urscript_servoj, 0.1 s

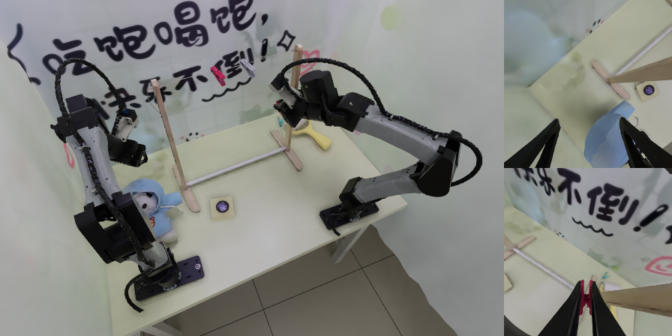R joints 34 58 60 -31 12 -14, 292 -150 295, 82 32 -48, 49 -82 30, 16. L joints 9 81 86 -76 16 41, 298 307 239, 36 -23 -90, -58 -82 -2, 79. Camera -295 157 878, 55 -20 -81, -35 -94 0
servoj([0.5980, 1.0117, 1.0484, -0.5468, 0.2027, -0.2371]) # right
rq_move(213) # right
servoj([0.1520, 1.4074, 1.4993, -1.3237, 0.2869, 0.7226]) # left
rq_move(38) # left

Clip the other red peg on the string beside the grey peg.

servoj([0.5326, 0.9560, 1.0422, -0.4477, -0.0027, -0.4953]) # right
rq_move(228) # right
rq_move(36) # left
